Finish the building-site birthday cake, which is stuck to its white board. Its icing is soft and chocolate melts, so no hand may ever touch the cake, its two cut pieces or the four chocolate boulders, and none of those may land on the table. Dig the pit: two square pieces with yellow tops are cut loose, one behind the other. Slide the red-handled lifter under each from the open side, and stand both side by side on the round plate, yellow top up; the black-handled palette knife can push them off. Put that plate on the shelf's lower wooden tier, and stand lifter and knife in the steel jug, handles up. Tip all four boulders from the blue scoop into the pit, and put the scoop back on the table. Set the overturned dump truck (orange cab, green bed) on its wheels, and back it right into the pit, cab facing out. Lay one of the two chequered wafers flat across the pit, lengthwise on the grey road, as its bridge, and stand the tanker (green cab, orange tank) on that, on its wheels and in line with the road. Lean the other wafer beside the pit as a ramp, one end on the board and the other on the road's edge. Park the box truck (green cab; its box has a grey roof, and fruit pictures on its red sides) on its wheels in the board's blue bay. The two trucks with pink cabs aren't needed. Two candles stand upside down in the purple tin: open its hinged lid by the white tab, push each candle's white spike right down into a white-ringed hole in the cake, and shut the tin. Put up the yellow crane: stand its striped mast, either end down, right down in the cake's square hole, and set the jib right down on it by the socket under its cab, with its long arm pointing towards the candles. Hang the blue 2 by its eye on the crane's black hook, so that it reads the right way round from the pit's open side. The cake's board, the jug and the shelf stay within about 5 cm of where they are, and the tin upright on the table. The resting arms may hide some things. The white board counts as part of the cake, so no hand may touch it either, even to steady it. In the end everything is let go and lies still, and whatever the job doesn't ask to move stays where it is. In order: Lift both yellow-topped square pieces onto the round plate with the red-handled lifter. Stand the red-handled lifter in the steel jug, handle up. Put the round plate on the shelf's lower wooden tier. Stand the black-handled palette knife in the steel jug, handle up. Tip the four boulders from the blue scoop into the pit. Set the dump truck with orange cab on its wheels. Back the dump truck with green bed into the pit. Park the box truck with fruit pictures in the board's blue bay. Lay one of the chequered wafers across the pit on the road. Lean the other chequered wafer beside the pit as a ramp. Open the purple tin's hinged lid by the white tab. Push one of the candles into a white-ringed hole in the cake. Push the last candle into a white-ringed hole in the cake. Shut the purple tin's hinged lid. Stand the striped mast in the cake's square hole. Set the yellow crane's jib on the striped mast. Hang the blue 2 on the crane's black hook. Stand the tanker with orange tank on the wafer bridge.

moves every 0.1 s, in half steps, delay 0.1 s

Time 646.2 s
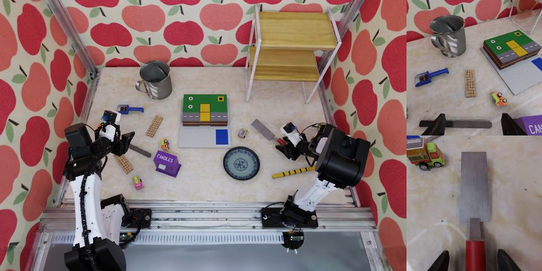C561 R580739371445564553570500572052 L430690359538548579590500457061

R498500499499500502460
R498498499499500502460
R498500499500500500467
R498500499500500500483
R498500499500500500483
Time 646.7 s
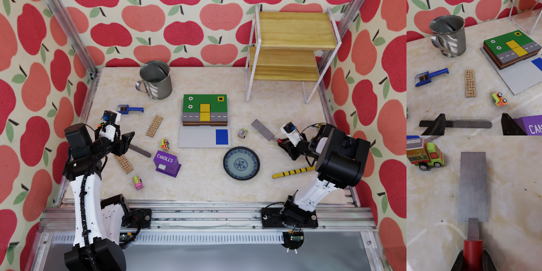C561 R580739371445564553570500572018 L430690359538548579590500457061

R498500499500500500483
hold
hold
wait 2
R495480490493500503490
R491462480487500506490
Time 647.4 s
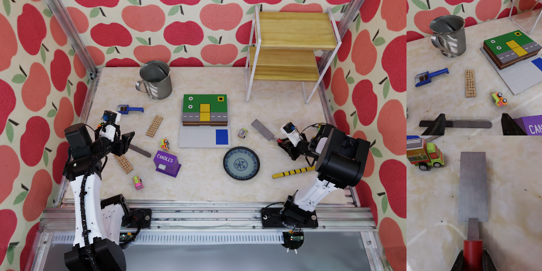C561 R580739371445564553570500572018 L430690359538548579590500457061

R492424479486500508490
R496392488490500505490
R499362497
R499350495496502502490
R500352496496506502490
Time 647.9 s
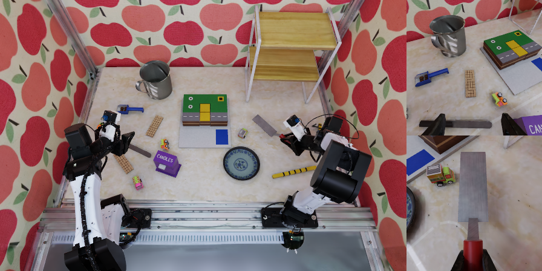C561 R579723369444566551570504571018 L430690359538548579590500457061

R503354499496510500490
R486386501495524497490
R469414500495536492490
R443448489494544494490
R437470488496550495490
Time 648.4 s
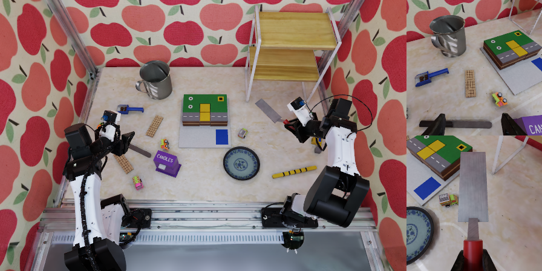C561 R575700370451568555576501565018 L430690359538548579590500457061

R446484493498552496490
R452484502499552497490
R455476508504554498490
R453472509505552499490
R452470506508552498490
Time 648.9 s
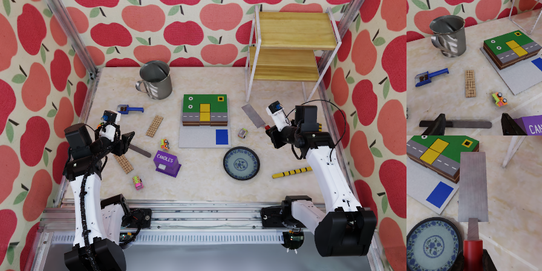C561 R557701363465575556586503550018 L430690359538548579590500457061

R452468506510552499490
R452468506510552499490
R477464514513544501490
R476462516512542503490
R465454516514540504490
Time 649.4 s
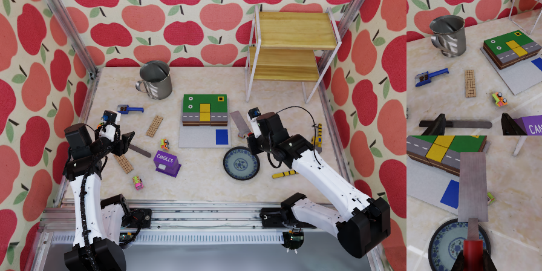C561 R543703357478579557594501535018 L430690359538548579590500457061

R438452507514536504490
R447454510514532504490
R454456510514536504490
R451458508512538503490
R433458502511536502490
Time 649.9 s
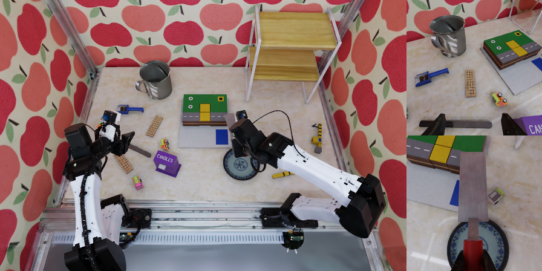C561 R530703353487581558597499523018 L430690359538548579590500457061

R446460505510532503490
R451462508510532506490
R449462507511530509490
R433460506511528509490
R422464502511526509490
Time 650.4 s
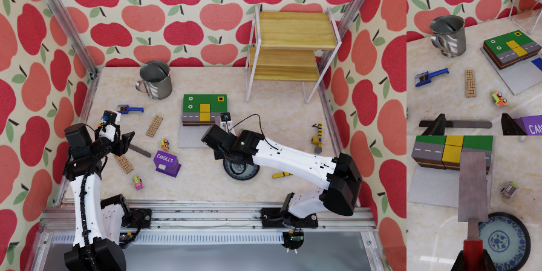C561 R516701350495582557599499512018 L430690359538548579590500457061

R426478507509524508490
R431494510510520506490
R434508509511518504490
R455498513511514504490
R468512518515510507490
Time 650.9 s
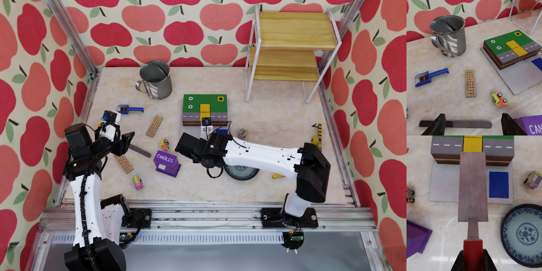C561 R501704347497583555600500504018 L430690359538548579590500457061

R483526525515510509490
R480544525517508510490
R487566525514506504490
R488570528514504504490
R490562529514504504490
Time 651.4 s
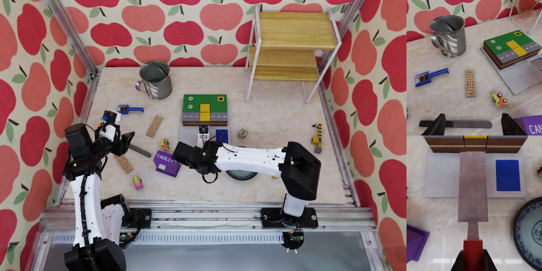C561 R498717346499584555600500501018 L430690359538548579590500457061

R490536529515504507490
R488524535515504507490
R489518538516502505490
R492520537515502502490
R498514534514502499490
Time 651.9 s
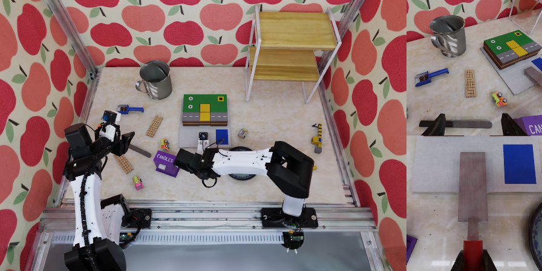C561 R498728346498584555600502501018 L430690359538548579590500457061

R501506538513502498490
R501500540513502498490
R503498542511502497490
R505500538512502496490
R506502536510502495490
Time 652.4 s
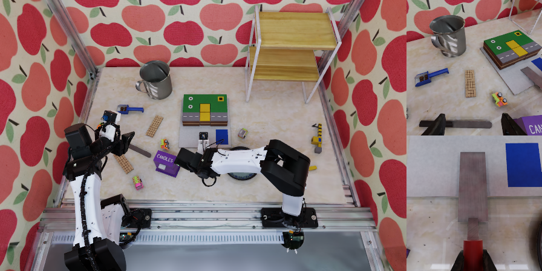C561 R498732349498583556600502500018 L430690359538548579590500457061

R509506536508502495490
R510506534508502495490
R510504527508502495490
R507504519506500494490
R507502516505500496490
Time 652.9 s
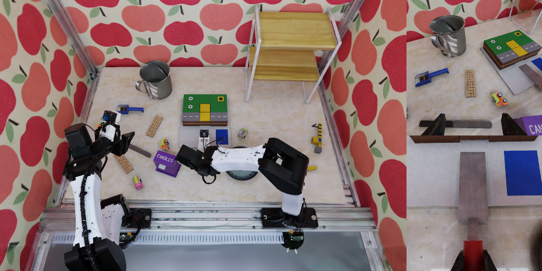C561 R498732352499582557600502499018 L430690359538548579590500457061

R507502516505500496490
R505502515505500496490
R506502513505500496490
R504500509
R503498507
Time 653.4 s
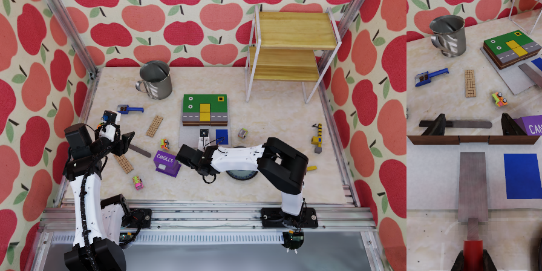C561 R498733354500581558600501500018 L430690359538548579590500457061

R502498504
R502498504
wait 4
R497500505
R495504509503500502490
R493506512
R494504513
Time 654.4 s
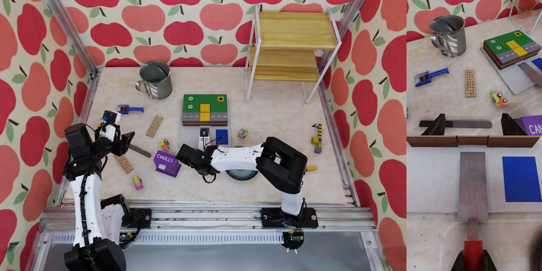C561 R499733355501580560600500500018 L430690359538548579590500457061

R494502513
R496502514
R495500516
R493500512
R492500514
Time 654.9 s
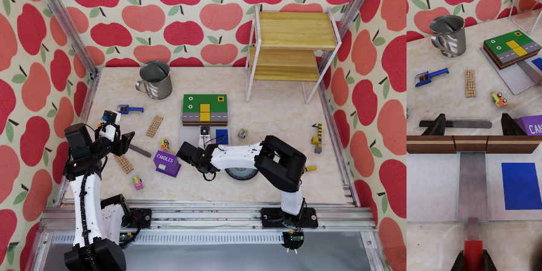C561 R499734358501579561600499499018 L430690359538548579590500457061

R489498514
R489498514
R488498516
R487498518495498504490
R487498518495498504490
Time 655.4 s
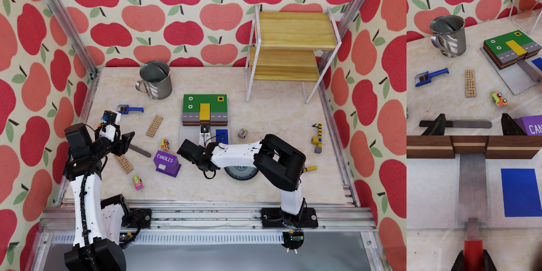C561 R500734360501579561600499499018 L430690359538548579590500457061

R487496518495498504490
R488496516495498504490
R487496513495498504490
R487498513495498504490
R488498516497498505490
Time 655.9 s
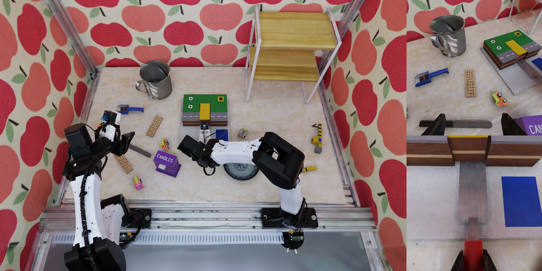C561 R500734363502579561600498499018 L430690359538548579590500457061

R488498516497498505490
R488498516495498504490
R489496519495500504490
R489496514495500504490
R490498513495500504490
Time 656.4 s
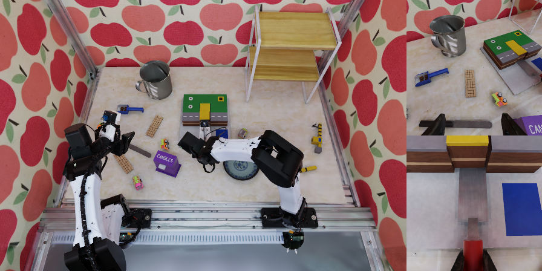C561 R500734367502579561600498499018 L430690359538548579590500457061

R494498510495500504490
R492498509495500504490
R491498506495500504490
R492498505495500504490
R493498503495500504490
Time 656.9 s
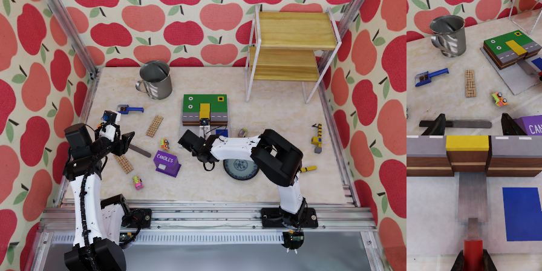C561 R500734368502579561600498499018 L430690359538548579590500457061

R492498502495500504490
R492498502495500504490
R493498500495500504490
R494500499
R493500496
R494500494
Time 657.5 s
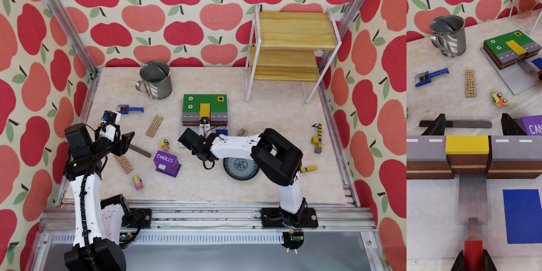C561 R500734369502580561600499499018 L430690359538548579590500457061

R496502495
R496502495
R496502495
R496502495
R496502495
R496502495
R498502496
hold
R500498493503500499490
R500494488508500498490
R501482482509500496490
R505470477510500495490
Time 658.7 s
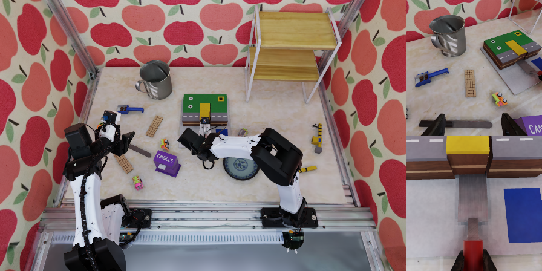C561 R499734368501580560600500498018 L430690359538548579590500457061

R511452478509500494490
R518436483509502494490
R525424482509504496490
R525414485513506501490
R538410476515506502490
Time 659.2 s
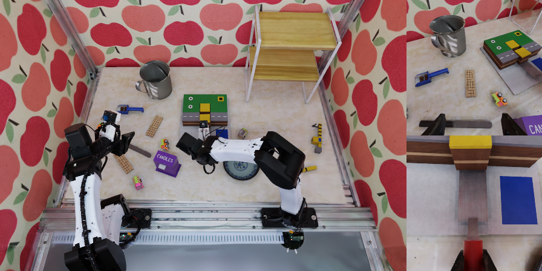C561 R500731362503581558600495501018 L430690359538548579590500457061

R554414465515508502490
R556434473514510499490
R570448470515512495490
R581456467514512492490
R581456467517510491490
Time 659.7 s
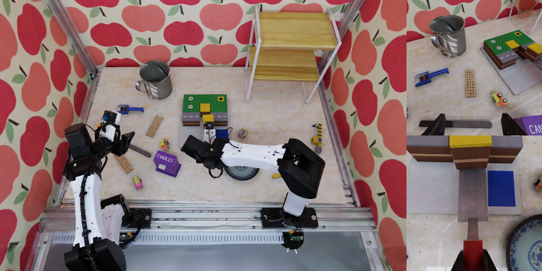C561 R506722353501582557600498501018 L430690359538548579590500457061

R578444463518510494490
R576440464519510495490
R575446468519510495490
R581448467520510494490
R585450467521512492490
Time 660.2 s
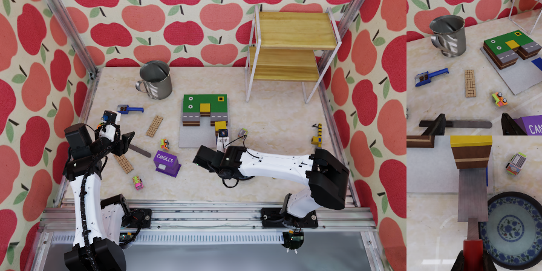C561 R517716342502583556600498500018 L430690359538548579590500457061

R581452470520510491490
R581450467521512496490
R580450464522512499490
R568458476522510499490
R563474477521512501490
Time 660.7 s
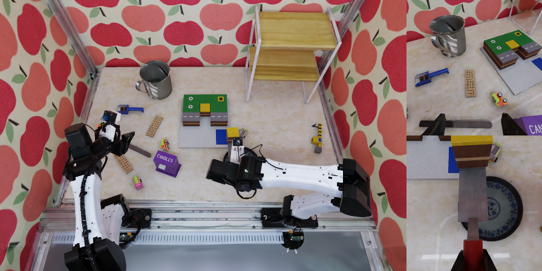C561 R527709331501583556600500499018 L430690359538548579590500457061

R558492474521512503490
R552520468520510502490
R548536471520510502490
R539534489521512501490
R532534494521510501490
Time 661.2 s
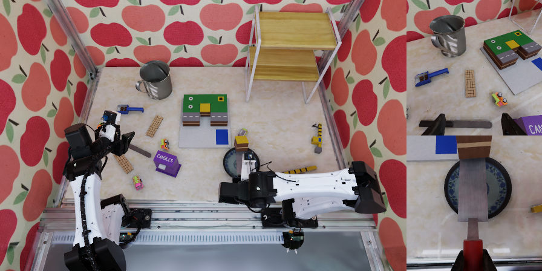C561 R535714320500584555600501498018 L430690359538548579590500457061

R527528498521508503490
R524528498521506503490
R519522504520506502490
R513514510520506502490
R512510512520502502490
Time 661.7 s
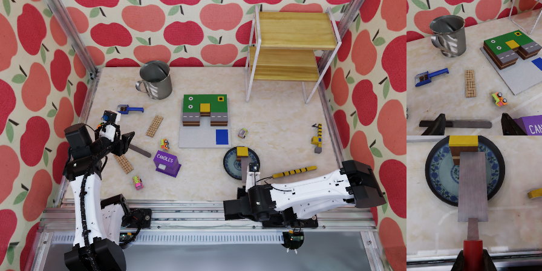C561 R539723314503583555600500495018 L430690359538548579590500457061

R512508512521500501490
R513504513519498500490
R511502513519498500490
R512502514519498500490
R513504513518498497490
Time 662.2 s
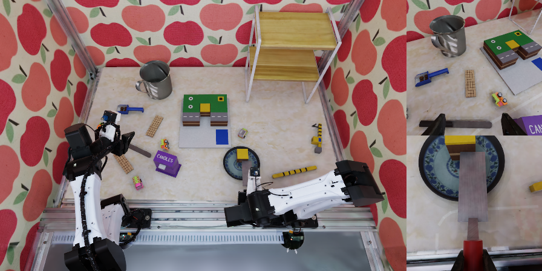C561 R540726312502583556600500495018 L430690359538548579590500457061

R512502514518498497490
R510498518517498499490
R509494520518500501490
R508490521516500500490
R508490521517498499490
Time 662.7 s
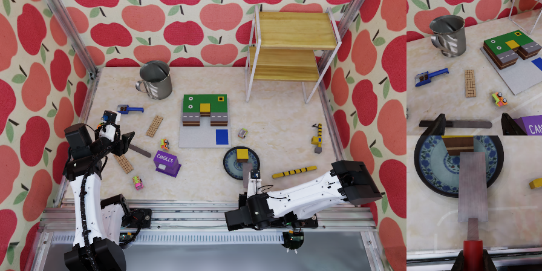C561 R541728311503583556600500495018 L430690359538548579590500457061

R508490521517498499490
R508490521517498499490
R505488522517498499490
R504488521514498499490
R502488515512498500490
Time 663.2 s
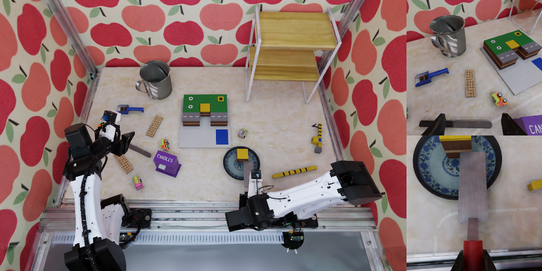C561 R541728312503581558600500495018 L430690359538548579590500457061

R504492512510498499490
R505494508505498499490
R502496504
hold
hold
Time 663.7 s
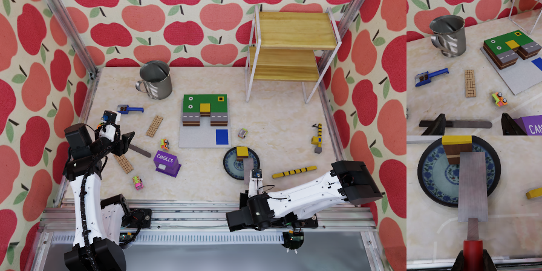C561 R542727314502578562600500496018 L430690359538548579590500457061

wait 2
R490486494501500498490
R478470489505498496490
R450456493504496498490
R427450500502496504490
R436460506
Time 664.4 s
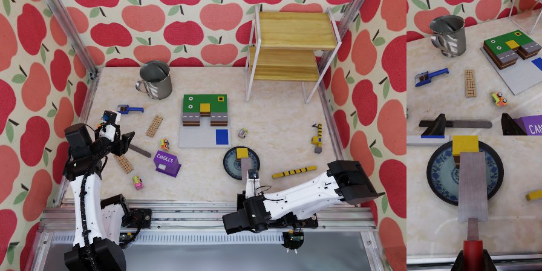C561 R538723312502577563600498498018 L430690359538548579590500457061

R434472521500496504490
R429482532499494502490
R414484542497492505490
R422486528498492508490
R418490532498490511490
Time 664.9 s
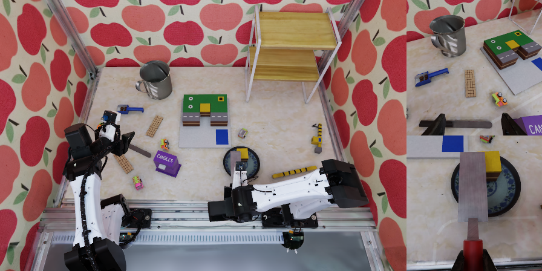C561 R527718318503577563600498498018 L430690359538548579590500457061

R415496540498492511490
R405498553496494511490
R419496538497494512490
R418500539496492514490
R417506545494494513490
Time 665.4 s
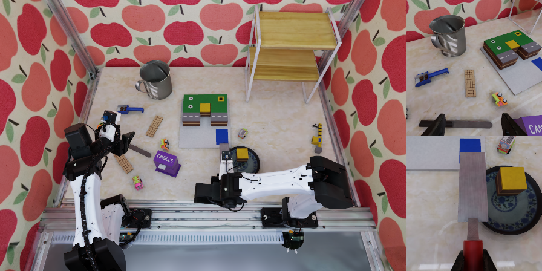C561 R517718326503578563600497499018 L430690359538548579590500457061

R408512556494496513490
R404518561492496514490
R404520561491494515490
R408520559492494516490
R417524560492494516490
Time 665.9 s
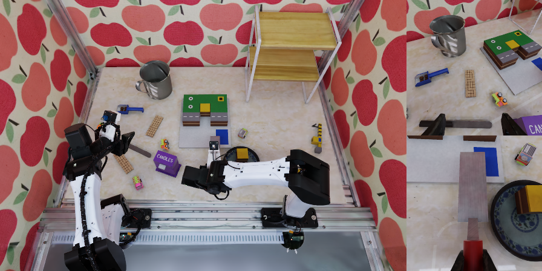C561 R508722338505578562600495498018 L430690359538548579590500457061

R426528556492494516490
R436524548492494516490
R445522541494494517490
R448518536496494519490
R451514531498496520490
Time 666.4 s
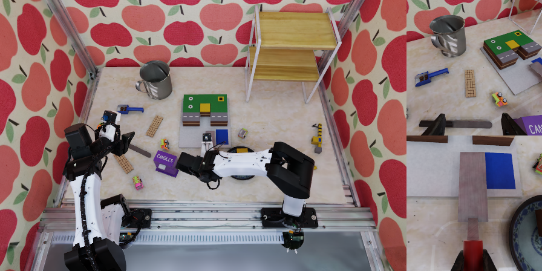C561 R503728348507580560600493499018 L430690359538548579590500457061

R456514527497496517490
R460512523497496517490
R462512521497496517490
R464512520497498517490
R465514519495498516490
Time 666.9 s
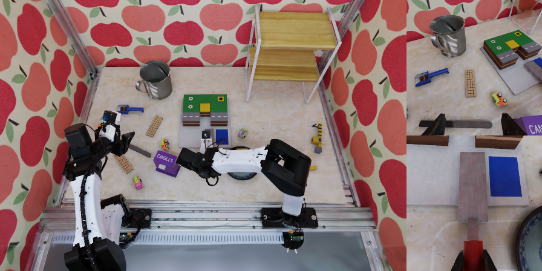C561 R503731352506580560600493499018 L430690359538548579590500457061

R468516518496500514490
R469512516496500514490
R467508513497498517490
R463502511499498518490
R463500508499498518490
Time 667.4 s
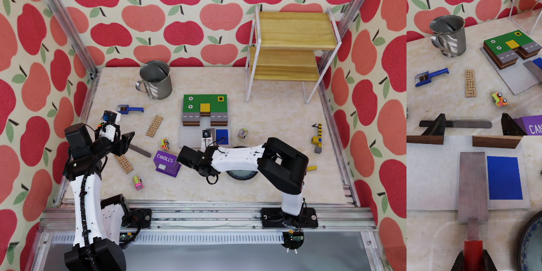C561 R504733353508580560600492498018 L430690359538548579590500457061

R464502506497498517490
R465502507497498517490
R468502506498498515490
R474498505499498513490
R481498505499498509490
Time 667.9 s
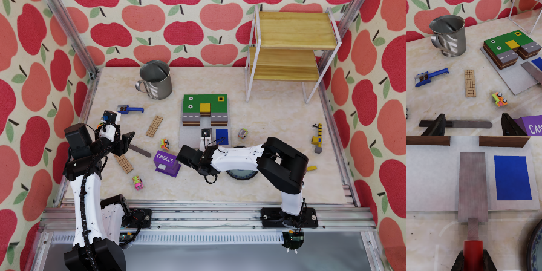C561 R501733354504581559600496499018 L430690359538548579590500457061

R489498503
R495498501
hold
hold
hold
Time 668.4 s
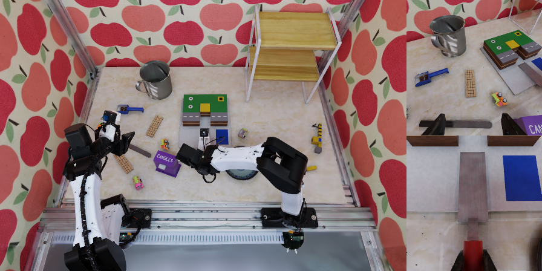C561 R499733354500581559600500500018 L430690359538548579590500457061

hold
R500502504
R498506511502500501490
R497508512
R499506513
R500506512
R501504514
R500504516
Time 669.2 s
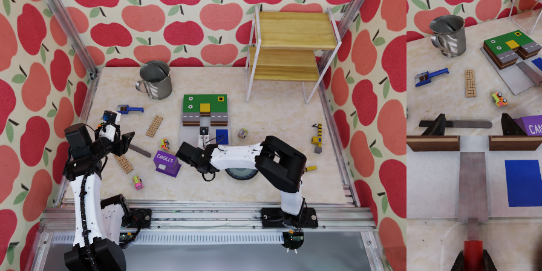C561 R498733357500580560600501499018 L430690359538548579590500457061

R501504514
R499504513
R499504513
R499502513
R498502515
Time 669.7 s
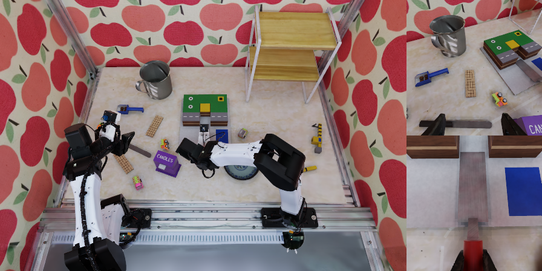C561 R498733360500580560600500499018 L430690359538548579590500457061

R498504515
R498504515
R499504513
R499504513
R499504513
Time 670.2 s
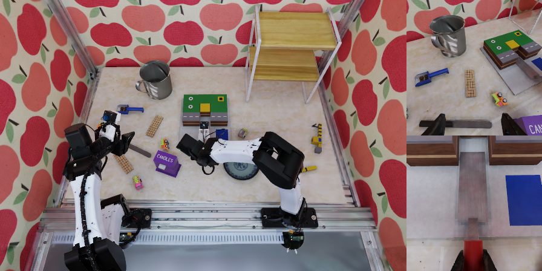C561 R498733363500580560600500499018 L430690359538548579590500457061

R498504515
R498502515
R497504512
R499504513
R498504515
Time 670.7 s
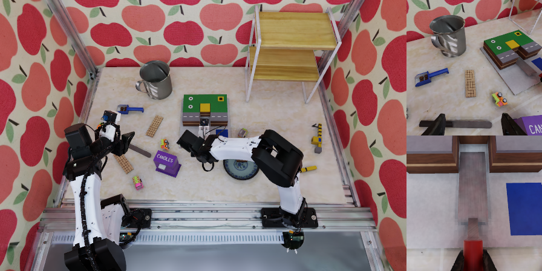C561 R498733367500580560600500499018 L430690359538548579590500457061

R498504515
R498504515
R498504515
R497504512
R499504513
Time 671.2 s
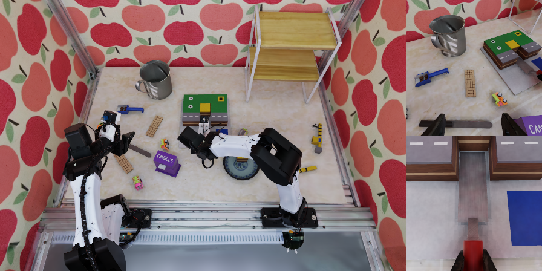C561 R498733370500580560600500499018 L430690359538548579590500457061

R498504515
R498504515
R499504518
R500504516
R498504515
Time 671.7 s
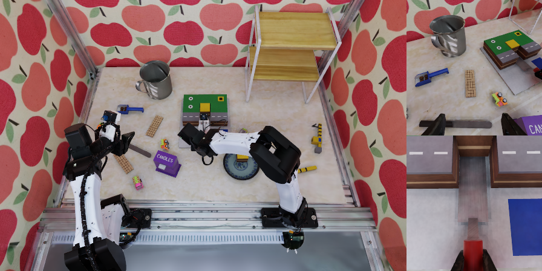C561 R498733373500580560600500499018 L430690359538548579590500457061

R498504515
R500504516
R499504513
R500504516
R500504516
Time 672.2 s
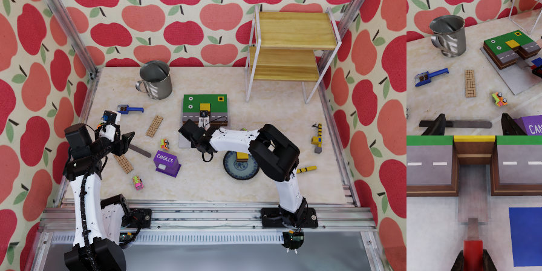C561 R498733376500580559600500499018 L430690359538548579590500457061

R500504516
R501506514
R502506513
R502506508
R500506504
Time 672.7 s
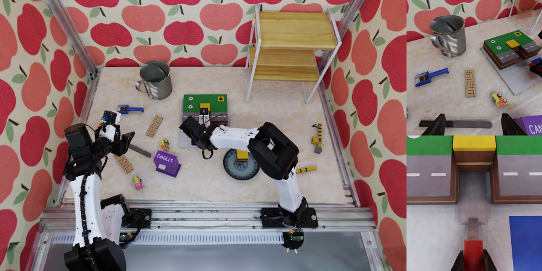C561 R499733379500580560600500499018 L430690359538548579590500457061

R499506502
R500506500
R500506500
R500506500
R500506500
R498506499
R499504497
R499504497
